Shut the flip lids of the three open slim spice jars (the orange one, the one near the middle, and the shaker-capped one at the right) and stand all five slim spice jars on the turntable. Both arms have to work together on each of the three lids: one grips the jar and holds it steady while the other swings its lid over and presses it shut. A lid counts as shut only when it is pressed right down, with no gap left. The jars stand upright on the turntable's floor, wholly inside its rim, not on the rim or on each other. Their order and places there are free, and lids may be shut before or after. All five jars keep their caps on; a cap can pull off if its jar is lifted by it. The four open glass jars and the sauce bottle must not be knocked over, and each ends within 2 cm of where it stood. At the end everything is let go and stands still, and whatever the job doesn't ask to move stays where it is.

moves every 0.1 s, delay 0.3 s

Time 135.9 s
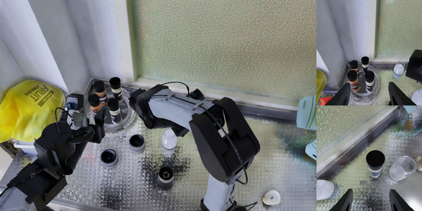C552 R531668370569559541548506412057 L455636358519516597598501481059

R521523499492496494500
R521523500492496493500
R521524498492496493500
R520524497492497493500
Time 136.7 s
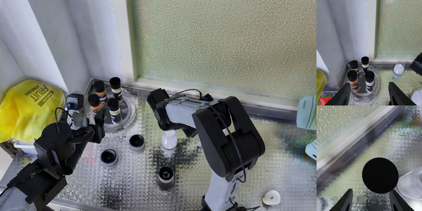C552 R540679376568559543548508413057 L455636358519516597598501481059

R510520492491498494500
R511520492491498494500
R511520492491498494500
R511520491491498494500
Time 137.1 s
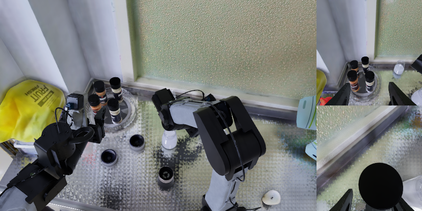C552 R543681377568559543549508413057 L455636358519516597598501481059

R510521491491498495500
R509519490491498495500
R507516489491498495500
R505515489491498495500
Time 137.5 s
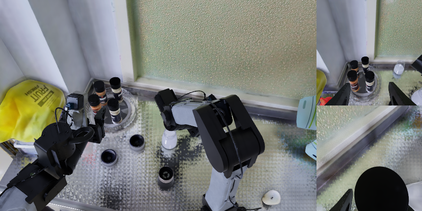C552 R545683379568559543549507413057 L455636358519516597598501481059

R505515489492499496500
R505515489492499496500
R505515489492499496500
R504512490494499496500
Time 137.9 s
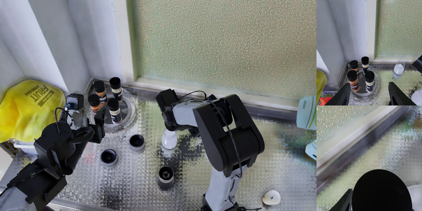C552 R546684379569558543549506413057 L455636358519516597598501481059

R503506494496499498500
R501502498
hold
hold
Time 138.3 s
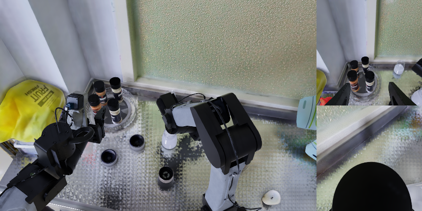C552 R547688376570559540550499414057 L455636358519516597598501481059

R500500500500500499460
R500500500501500500460
R500499500501500500463
R500500500500500500463
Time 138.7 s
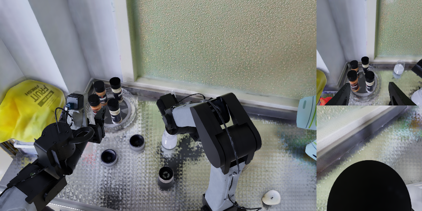C552 R547688376570559540551498414047 L455636358519516597598501481059

R500500500500500500463
R500491500
R500482500
R499474501
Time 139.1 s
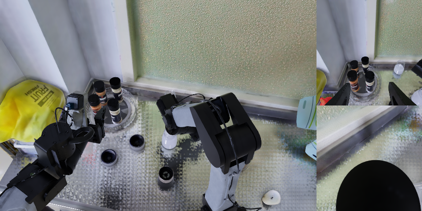C552 R547688376570559540551498414038 L455636358519516597598501481059

R496466507504500502490
R495469512507500503490
R495477512508500503490
R496484508506500503490
R496486507505500502490
